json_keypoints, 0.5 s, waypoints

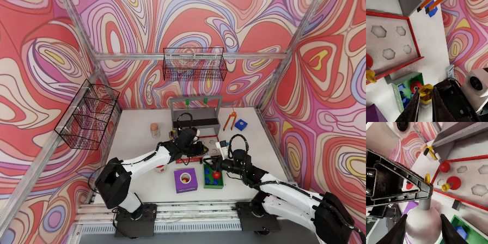R 211 -64 158, 47 81 -36, 49 -58 -66, 50. L 254 -52 183, 27 -76 -60, -23 -65 72, 20. Camera -140 69 891, 64 -1 -77, -2 -100 -1
{"right": {"points": [155.4, -160.7, 201.5, 194.5, -43.8, 181.0, 228.3, -83.9, 135.1]}, "left": {"points": [221.7, 38.7, 254.4, 248.9, -65.1, 197.0, 258.1, -39.1, 168.2]}}

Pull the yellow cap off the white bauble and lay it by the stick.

{"right": {"points": [152.7, -159.4, 199.6, 190.6, -43.0, 175.6, 223.0, -82.4, 131.1]}, "left": {"points": [236.8, 43.6, 267.1, 274.2, -57.8, 211.5, 282.9, -32.7, 184.5]}}
